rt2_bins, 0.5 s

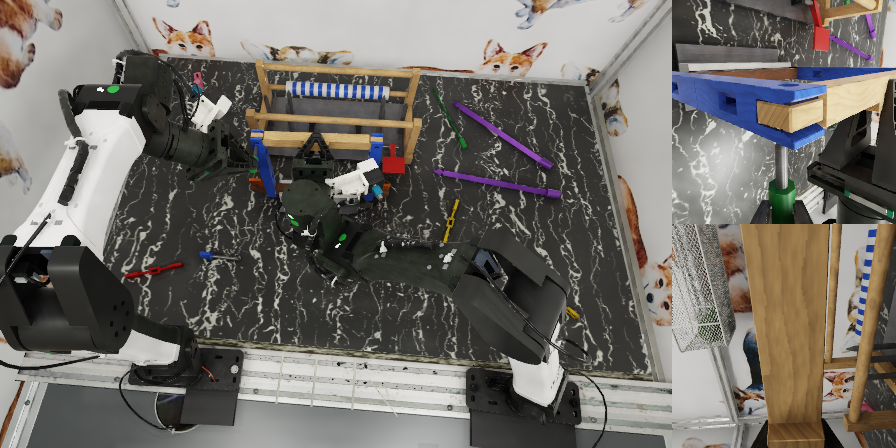R 375 97 213, 100 5 -6, -6 0 -100, 20. L 320 207 216, 20 -69 -69, 4 -70 71, 12. Camera -33 35 801, 40 3 -92, 8 -100 1

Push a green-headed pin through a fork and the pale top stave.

0 128 128 127 128 128 128 255 138 129 129 130 127 129 255
